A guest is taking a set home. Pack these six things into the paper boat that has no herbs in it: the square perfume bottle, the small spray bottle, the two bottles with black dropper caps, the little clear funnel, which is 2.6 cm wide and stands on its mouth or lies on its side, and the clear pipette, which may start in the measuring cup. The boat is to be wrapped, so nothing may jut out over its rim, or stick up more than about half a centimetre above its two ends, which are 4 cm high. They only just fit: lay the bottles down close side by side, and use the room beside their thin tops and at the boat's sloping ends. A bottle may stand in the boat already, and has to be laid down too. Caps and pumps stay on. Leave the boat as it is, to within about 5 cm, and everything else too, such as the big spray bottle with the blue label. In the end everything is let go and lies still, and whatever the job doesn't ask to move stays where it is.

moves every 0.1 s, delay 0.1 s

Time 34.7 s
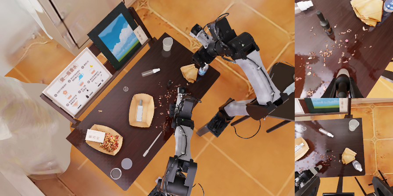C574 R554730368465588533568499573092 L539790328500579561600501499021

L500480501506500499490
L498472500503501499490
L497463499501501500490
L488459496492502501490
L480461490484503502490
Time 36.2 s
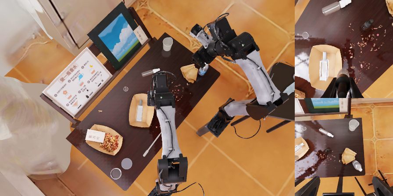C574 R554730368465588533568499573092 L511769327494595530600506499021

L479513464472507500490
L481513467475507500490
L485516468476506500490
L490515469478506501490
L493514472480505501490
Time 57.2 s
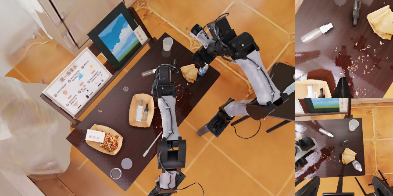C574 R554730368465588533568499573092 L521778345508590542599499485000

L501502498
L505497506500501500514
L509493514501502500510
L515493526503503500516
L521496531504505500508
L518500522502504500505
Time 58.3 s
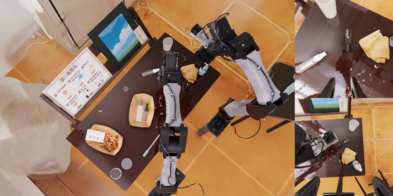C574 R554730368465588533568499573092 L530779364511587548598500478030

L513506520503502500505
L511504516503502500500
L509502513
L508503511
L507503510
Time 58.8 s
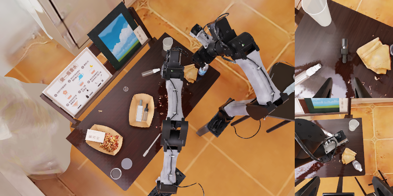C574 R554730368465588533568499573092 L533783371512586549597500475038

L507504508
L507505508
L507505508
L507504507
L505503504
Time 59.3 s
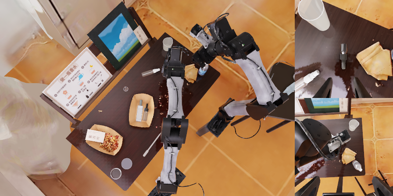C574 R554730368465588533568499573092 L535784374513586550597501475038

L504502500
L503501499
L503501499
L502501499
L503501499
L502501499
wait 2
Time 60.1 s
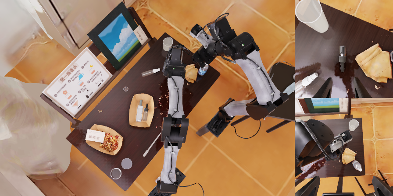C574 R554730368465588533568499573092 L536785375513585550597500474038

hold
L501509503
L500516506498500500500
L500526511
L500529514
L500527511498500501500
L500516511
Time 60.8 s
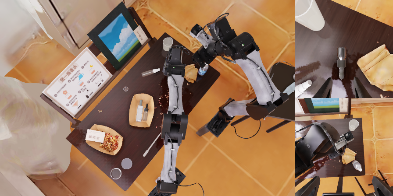C574 R554730368465588533568499573092 L536793377513587547597499474038

L501509511
L501507508
L501508507
L500509506
L500509507
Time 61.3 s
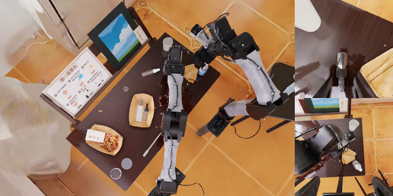C574 R554730368465588533568499573092 L537798380513587547597499474038

L500508508
L500506508
L500504508
L500503507
L499501507
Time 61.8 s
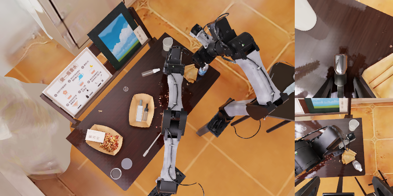C574 R554730368465588533568499573092 L537802381513588546596499474038

L499500506
L499499506
L499499506
L499499506
L499499504
L499499503
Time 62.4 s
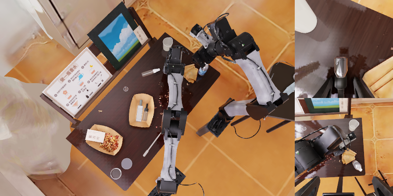C574 R554730368465588533568499573092 L537802382513587547597500474038

hold
hold
hold
L499500501500500500462
L499500501500500500462
L499500500500500500483
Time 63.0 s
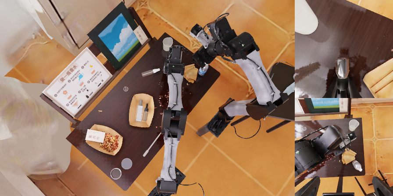C574 R554730368465588533568499573092 L537802382513587548597500474017

L499500499500500500483
L499500499500500500483
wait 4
L499501498
L499501498
L499500498
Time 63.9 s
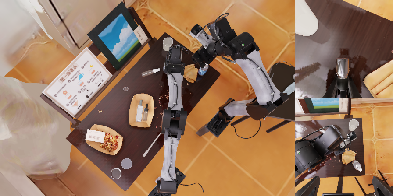C574 R554730368465588533568499573092 L537802383513587548597500474017

L499500497
L499500497
L499500497
L499500497
L499500497
L499500497
L499500496
L499500496
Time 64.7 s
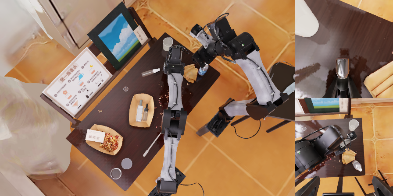C574 R554730368465588533568499573092 L537802383513586549597500474017

L499500496
L499500495
L499500495
L499500495
L499500495
L499500495
L499500495
L499500495
L499500495
L499500495
L499491495499500500490
L499481496500500500490
L495469489501500500490
L491457482502500500490
L485454472
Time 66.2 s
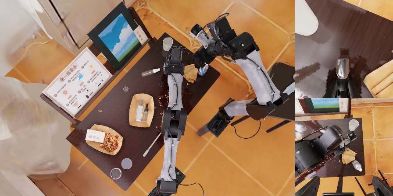C574 R554730368465588533568499573092 L537802381513587548597500474017

L483451471504499500490
L481453476506499500490
L477457481507499500490
L476463479506499501490
L477467478505499501490
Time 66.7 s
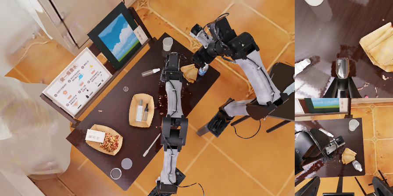C574 R554730368465588533568499573092 L532794364511590542597499476017

L478468477505499501490
L478467477505499502490
L478468477505499502490
L477469476504499502490
L476472473502499503490
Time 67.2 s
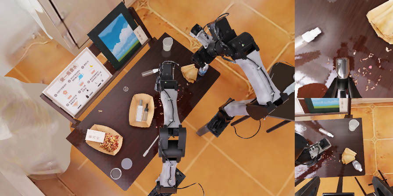C574 R554730368465588533568499573092 L524789350509592538598499479017

L476475472501499503490
L476478467499499503490
L476480463498498504490
L476481463497498504490
L476482462497498504490
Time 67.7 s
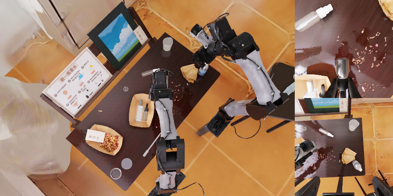C574 R554730368465588533568499573092 L517785337505593535598501483017

L475483461496498504490
L476485461496498504490
L479486464496498503490
L482487470496499503490
L485489475497500503490
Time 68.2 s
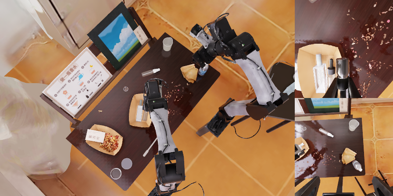C574 R554730368465588533568499573092 L509783323501595530599503487017

L487490479497500503490
L490491482498500502490
L491490485499500502490
L491491486499500502490
L491491487
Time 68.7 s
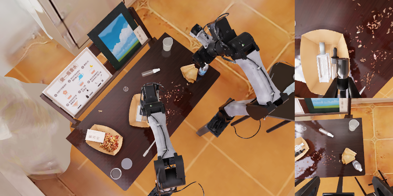C574 R554730368465588533568499573092 L506783317499597526599504488017

L491491488499499502490
L492491488
L492491489499499502490
L494491491
L495490494
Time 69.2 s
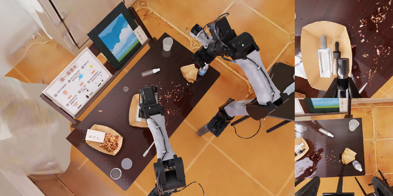C574 R554730368465588533568499573092 L504783314498597524599505489017

L496490495
L496490495
L496490495
L496490495
L496490496
L496490496
L496490496
L496490496
L496490496
L496491497
L498493498
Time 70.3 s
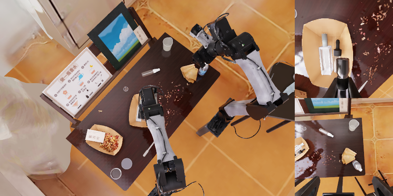C574 R554730368465588533568499573092 L503782313498597524599505489017

L499496500
L499497501
L499497502
L499497502
L499497502
L499497503
L499497503
L499497502
L499497502
L499497503
L499497503
L499497503
L500502502499501500490
L500508501498501500490
L500516501495501499490
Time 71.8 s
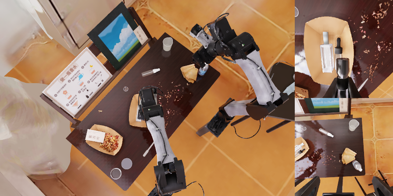C574 R554730368465588533568499573092 L503782312497597523599506489017

L501522500493500498490
L501527500492500498490
L501528499491500498490
L501522500493500498490
L501520500494500499490
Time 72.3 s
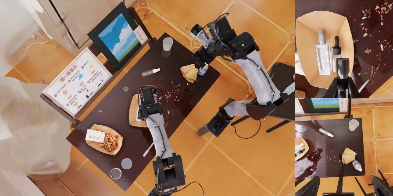C574 R554730368465588533568499573092 L503786311498598518599504488017

L501518501495500499490
L501520501494500499490
L501519501495500498490
L502518501495500498490
L502517502495500499490
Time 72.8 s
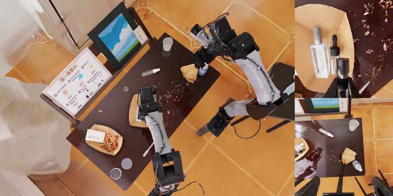C574 R554730368465588533568499573092 L503789311499599515599503488017

L502517502495500499490
L502516502496500499490
L502513503497501499490
L502511503
L502511503
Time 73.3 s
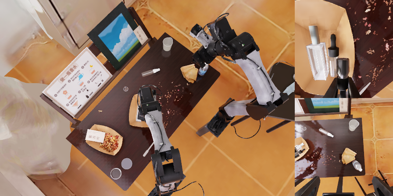C574 R554730368465588533568499573092 L503791311500599513599502488017

L501511503
L502511503
L501511503
L501511503
L501511503
L501511503
L502511503
L501509503
L501504504
L501502505
L501502505
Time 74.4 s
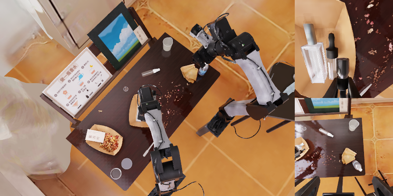C574 R554730368465588533568499573092 L503793310500600510599501488017

L501501505
L501502505
L501502505
L501501505
L501502505
L501501505
L501501505
L501502505
L501501505
L501502505
L501502505
L501501505
L501501505
L502502505
L501502505
L501501505
L501501505
L501501505
L501502505
L501502505
L501501505
L501502505
L501501505
L501502505
L501501505
L501501505
R496502501500497499489 L501501505501500500520
R492505501500494497489 L501502505501500500520
R485510503500488495483 L501501505501500500516
R478515504501484493488 L501501505
R471522506502480492483 L501491505504500501500
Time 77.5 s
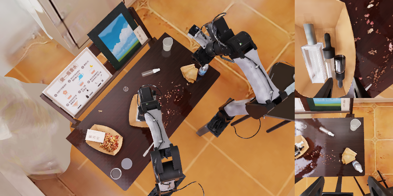C574 R552732368466589530564498577074 L503793310500600510599501488036

R467526507503477492488 L501481505507500501500
R475521507503483493494 L501481505507500501500
R475525508503483493488 L499471503509496502500
R473528508503483493488 L498464501510492502500
R475528508503484493494 L497465499510491502500
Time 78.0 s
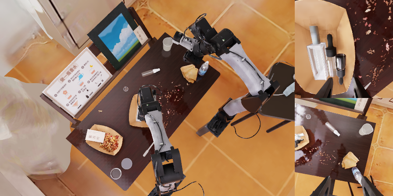C574 R542740369467592523544494590052 L503790311499599514599503488036

R474532508502484493500 L493461492509487502500
R474533509503484493500 L489458486507484502500
R473534508503483493500 L486457481506481501500
R472535508503483492500 L484455479506480501506
R472536508503483492500 L483453478507480501506
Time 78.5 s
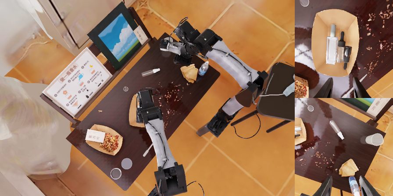C574 R531751370470594517524491596049 L500777308494597523600505503037

R472536507503483493500 L482453477507480501500
R481527506503488494500 L487464482505485501500
R482527505503488494500 L487465481505485501506
R481529505503487494500 L486465479505485501506
R477535505502484492500 L482459475506482501500
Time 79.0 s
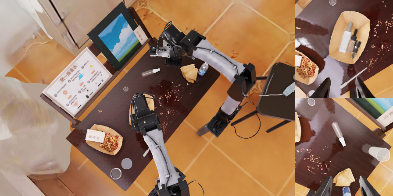C574 R522762372473595514507488599049 L494764301488596527597506522045

R482530504501487493500 L487464480506486502500
R483527505502487494500 L487465479506486502507
R482521506503486495500 L486467476506485501507
R478524506503484495500 L480463472507482501500
R482519505503487496500 L486468479506486502500
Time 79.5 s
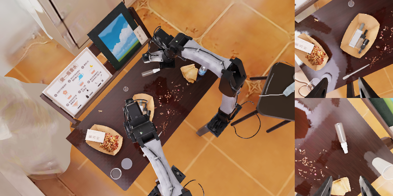C574 R516773373479597510491488599049 L486753293482594529592505540053

R485516504503488496500 L488468478507487502506
R487512505503488496500 L486469475506486501506
R485515505503487495500 L481466470507482501500
R487515504502488495500 L479464468509482502500
R491514502502489495500 L481466467509482502500
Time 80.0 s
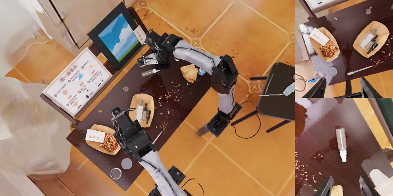C574 R511780373482598508476488596049 L478743284474592529582505557059

R493510502502490496500 L482469468509483502500
R495506502502493497500 L491477480507489501500
R495504501502495497500 L494481484507493500500
R496503501501497498500 L494484485506495500500
R497503501501497498500 L491483483507495501500
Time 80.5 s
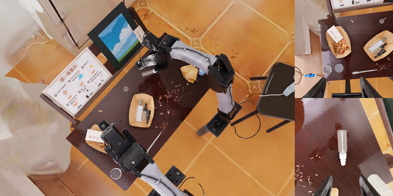C574 R509782374484598508469487594049 L470736273467590528570504572059

R498504501501498498500 L493483487506498501500
R498504501501498498500 L497485492506500501500
R498504501501498498500 L499486495505502501500
R498504500500498498500 L499489496504502501500
R498504500 L499490496504502501500
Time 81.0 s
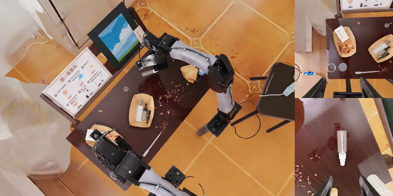C574 R509782374484598508468487594049 L465733266465589528565502576059

R498504500 L498491497504502501500
R498504501501499497500 L497492498504502501500
R499504501501499497500 L497491498504502501500
R499504500 L498492500504503501500
R500503499 L500493503504503501500
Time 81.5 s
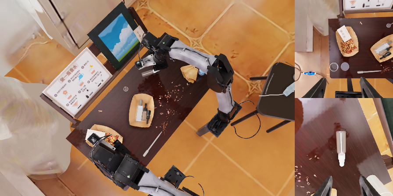C574 R509782374484598508468487594049 L464732263464589528565502576059

R500503499 L501494505503503500500
R500503499 L501495505503502500500
R500503499 L501495505503501500500
R500503499 L501495505504501500500
R500503499 L501495505504501500500
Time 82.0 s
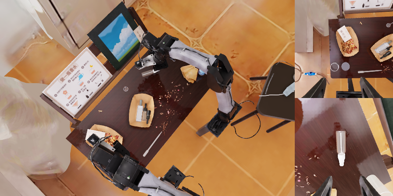C574 R509782374484598509468486594049 L464732263464589529566502575059

R499503499 L501495505504501500500
R499502499 L501495505503501500500
L501495505503501500500
L500496504503501500500
L500496504
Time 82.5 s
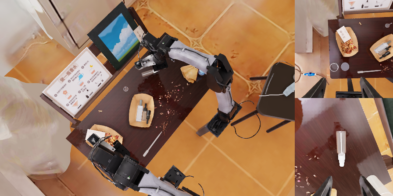C574 R509783374485598509467487594049 L464731263465589530566501575059

L500497504
L500497503
L500497503
L500497503
L500497503
R502500499 L499497503
L499497503
R502500499 L499497503
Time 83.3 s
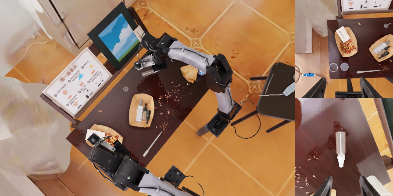C574 R508783374485598509467486593049 L464731264465589531566500575059

R502500499 L499497502
L499497502
L499497502
L500498502
L500498502
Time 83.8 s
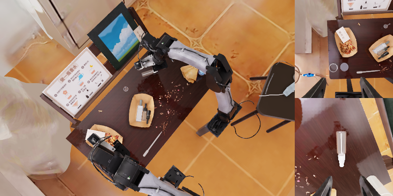C574 R508783374486599509467487593049 L464731264465588531566500575059

L500499502
L500499501
R499509500498500499500 L499499501
R499517500497500497500 L500499502
R499528500496500494500 L500499501
R500532500495500493500 L499499501
R500529499496500494500 L499499502
R500520499497500496500 L500499502
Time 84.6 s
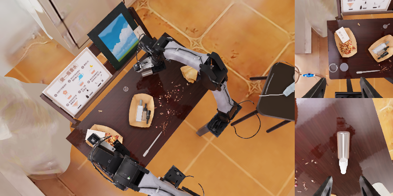C574 R508792374492600504466493594049 L464731264465588531566500575059

R500515499498500497500 L500499502
R499513500 L500499501
R499513500498500498500 L500499501
R499512500 L500499502
R499512501498500498500 L500499502
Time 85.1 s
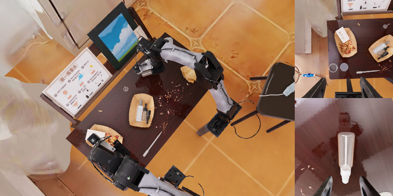C574 R509797374496600501466497594049 L464731264465588531566500575059

R499511501 L500499501
R499510501 L500499501
R501508500499501499500 L500499502
R501508501 L500499502
R500507501 L500498502
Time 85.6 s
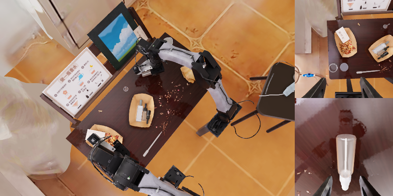C574 R509800374498600500466499594049 L464731264465588531566500575059

R500506501 L500499501
R500505501 L500499501
R500504501 L500499502
R500504501 L500499502
R500504501
R500504501
R500504501 L500499502
R500504501
R500503501
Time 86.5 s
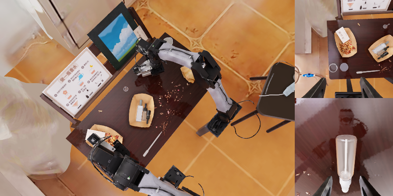C574 R509801374498600500466499594049 L464731264465588531566500575059

R501503500
R501502499
R501502499
R502502499
R502502499
R502502498
R502502498
R502502498
R502502498
R502502498
R502502499
R502502499
R502502498
R502501498
R502502498
R502502498499500499460
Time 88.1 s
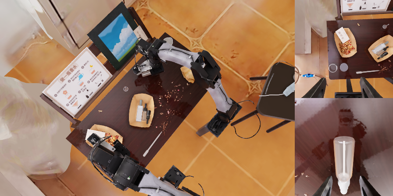C574 R508801374498600500466499594049 L464731264465588532567499575059

R502502498499500499460
R502502498499500499472
R502501499499500499482
R502501499499500499482
R502501498499500499482
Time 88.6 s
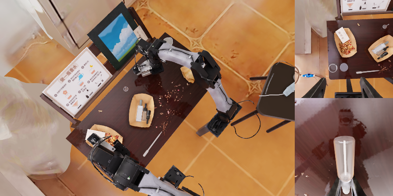C574 R508802374498600500466499594019 L464731264465588532567499575059

R502501498
R502501498
R502501499
R502501498
R502501498
R502501498
R502501498
R502501498
R502501498
R502501498
R502501498
R502501499
R502501499
R502501498
R502501498
R502501498
R502501499
R502501498
R502501498
R502501498
R502501498
R502501498
R502501498
R502501498
R502501499
R502492499501500501490
R501482499502500502490
R500469497503496503490
R500456497505492504490
R496446491506485504490
R488437487508479505490
R479437479510475506490
R476441473510473506490
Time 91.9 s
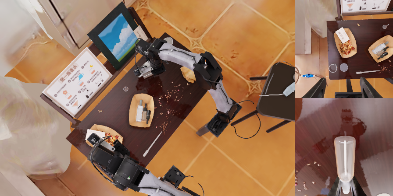C574 R509795370500600500455500589019 L464731264465588532567500575059

R477450468509474504490
R477455468509475504490
R481461478509481505490
R481464477508482505490
R480464476508482506490
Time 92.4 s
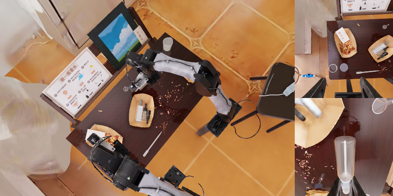C574 R501788355500600503430498571019 L464731264465588532567500575059

R479465479508484507490
R477468473508482506490
R476470471508481506490
R478472477507484506490
R478478474507482505490
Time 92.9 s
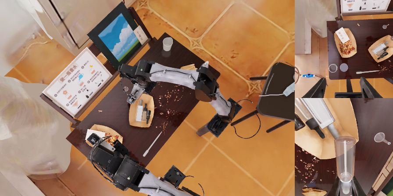C574 R494783342498600508416494554019 L464731264465588532567500575059

R479483475507482504490
R482486480506484503490
R482489481506484503490
R484490485506485502490
R484489488506486503490
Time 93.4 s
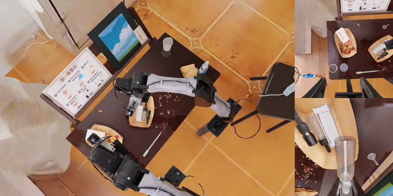C574 R489782331496599511407492536019 L464731264465588532567500575059

R484488489505488503490
R486489491505488504490
R488489493504489504490
R488489494504489504490
R487490494504489504490
